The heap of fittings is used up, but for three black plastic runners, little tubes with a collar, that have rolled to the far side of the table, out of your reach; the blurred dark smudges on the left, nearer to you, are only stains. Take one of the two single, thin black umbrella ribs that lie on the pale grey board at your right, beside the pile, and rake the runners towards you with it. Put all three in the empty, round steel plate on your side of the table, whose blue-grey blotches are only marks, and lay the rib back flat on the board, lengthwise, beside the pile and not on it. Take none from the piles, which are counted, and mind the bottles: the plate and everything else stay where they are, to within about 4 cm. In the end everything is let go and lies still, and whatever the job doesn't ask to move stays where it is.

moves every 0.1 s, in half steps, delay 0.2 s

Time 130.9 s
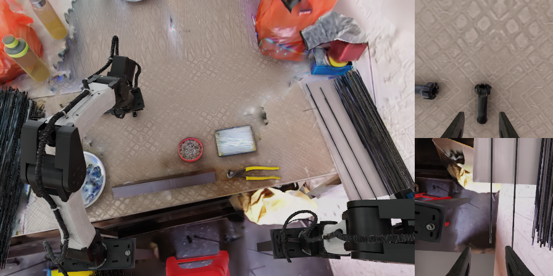C567 R616694268489594533597502525039 L431705366491595531596500527039

L502522502496500499500
L502512502
L502508502
L502504502
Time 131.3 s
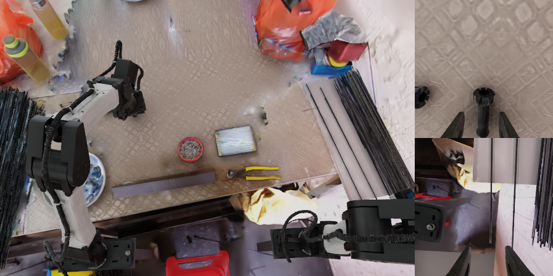C567 R616694268489594533597502525039 L431710365491596527596502527039

L502504502
L502504502
L502504500
L502504500
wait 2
L502502500500500498461
L502502502500500498461
L502502502500502498484
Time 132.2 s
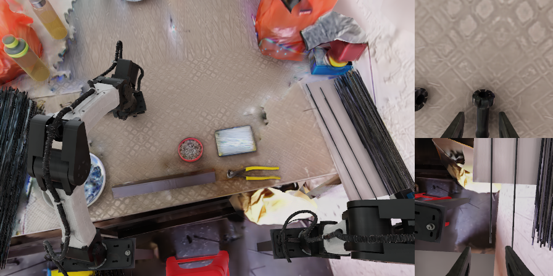C567 R616694268489594533597502525039 L431711366491596527596502527028

L502502500500502498489
L500500500500500500489
L500500500500500500489
L498480502506502499490
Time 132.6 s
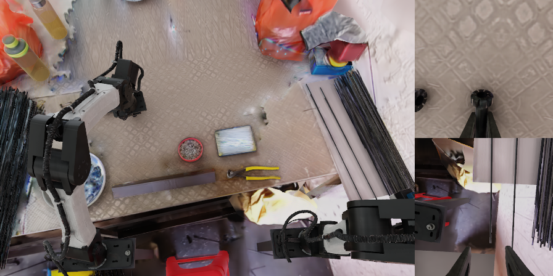C567 R616694268489594533597502525039 L431711366491596527596501527012

L497458504515502499490
L492426490521502498490
L488392477527502497490
L469384441523502498490
L452392413517500497490
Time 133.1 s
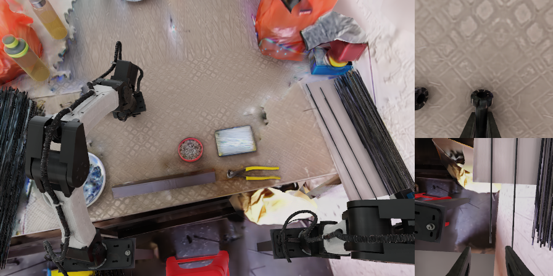C567 R616694268489594533597502525039 L431709364491595529596500527012

L431430376502498498490
L417462355492496500490
L417482341483498503490
L423488334481502502490
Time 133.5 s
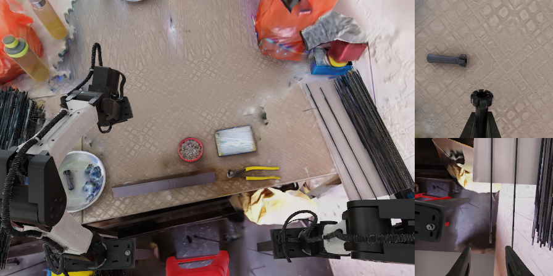C567 R616694268489594533597502525039 L424695351492593536596497529012

L426486340484502501490
L427484343485502501490
L432490370493500503490
L437498394499500504490
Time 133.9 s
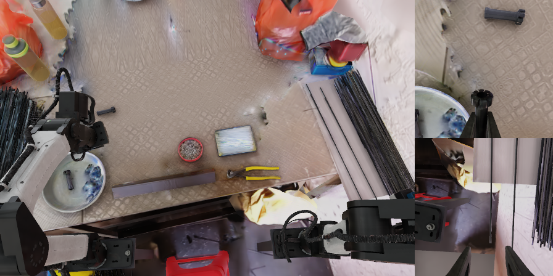C567 R616694268489594533597502525039 L409694328490595530594499534012

L453520429504500503490
L464538456505498503490
L482550478505500503490
L489548492509500504490
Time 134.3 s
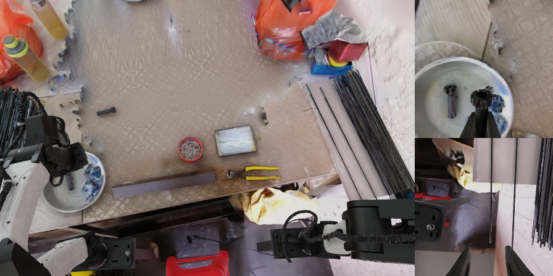C567 R616694268489594533597502525039 L398695313487595528592501540012

L495540497507502504490
L495536495506502501490
L497530493502502500490
L498526489
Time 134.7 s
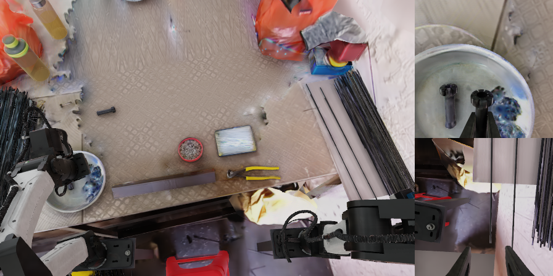C567 R616694268489594533597502525039 L397704309487595527591501540012

L500520488498502500490
L501514486496502499490
L500510488
L500506488
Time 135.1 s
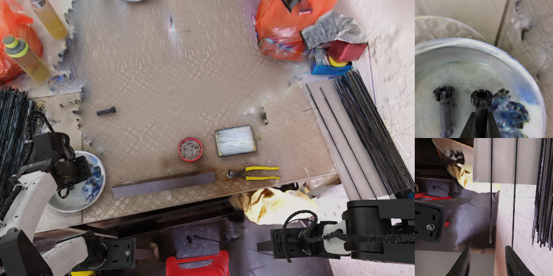C567 R616694268489594533597502525039 L397707309487595527591501541013

L500504490
L500504490
L500504490
L500504490
L500502492
L501500496
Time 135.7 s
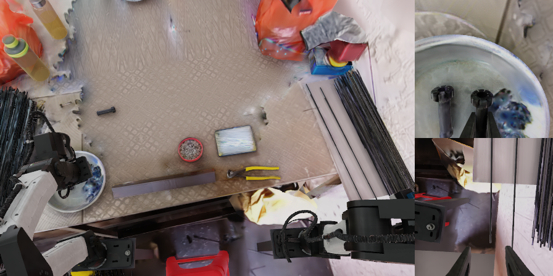C567 R616694268489594533597502525039 L397708308488596525591501541013

hold
L500496500
L500494502
L500494502
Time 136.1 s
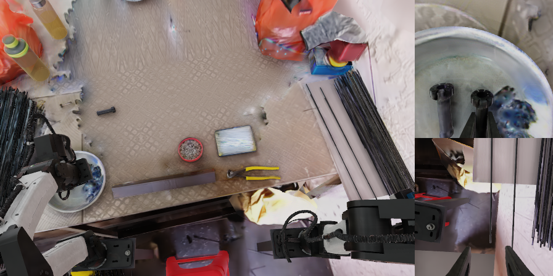C567 R616694268489594533597502525039 L397709307488596524592501540013

hold
hold
hold
hold
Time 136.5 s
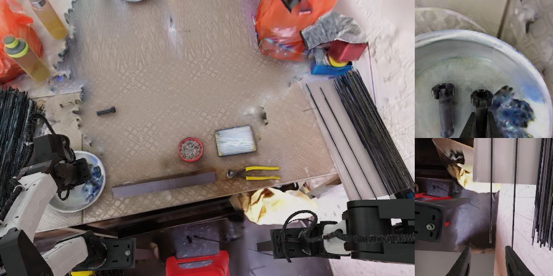C567 R616694268489594533597502525039 L397708307488596526592501540013

L500500500500500500515
L500500500500500500515
L500500500500500500513
hold
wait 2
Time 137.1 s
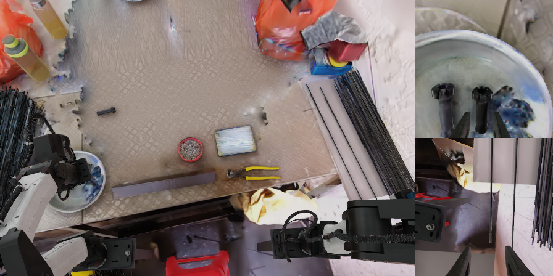C567 R616694268489594533597502525039 L397708307488596526592501540027

L508486481491502496500
L515470464483504495500
L517436485487516495500
L515408515496530499500
L515412558507550504500
L515432578513564507500
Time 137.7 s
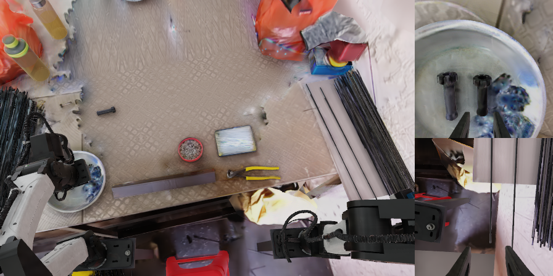C567 R616694268489594533597502525039 L398703306489597523593501537027

L522464576509572508500
L522486572503572507500
L522494572503572507500
L521492578505572507500
